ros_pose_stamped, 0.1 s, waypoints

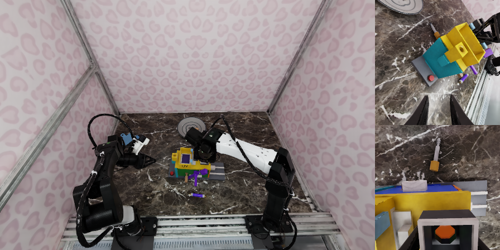R 271 -21 149, 28 -1 -96, -12 -99 -2, 49. L 252 233 167, 24 -79 -57, -58 -59 56, 29. Camera -140 64 874, 66 -1 -75, -2 -100 0
right_pose: {position: {x: 0.2714, y: -0.0208, z: 0.1488}, orientation: {x: -0.988, y: 0.060, z: -0.142, w: 0.002}}
right_gripper: {position: 0.0485}
left_pose: {position: {x: 0.2523, y: 0.2329, z: 0.1665}, orientation: {x: 0.856, y: -0.226, z: 0.245, w: 0.394}}
left_gripper: {position: 0.0294}

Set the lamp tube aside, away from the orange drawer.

right_pose: {position: {x: 0.2685, y: -0.0253, z: 0.1499}, orientation: {x: -0.989, y: 0.054, z: -0.135, w: -0.007}}
right_gripper: {position: 0.0480}
left_pose: {position: {x: 0.2517, y: 0.2322, z: 0.1666}, orientation: {x: 0.856, y: -0.224, z: 0.244, w: 0.396}}
left_gripper: {position: 0.0304}
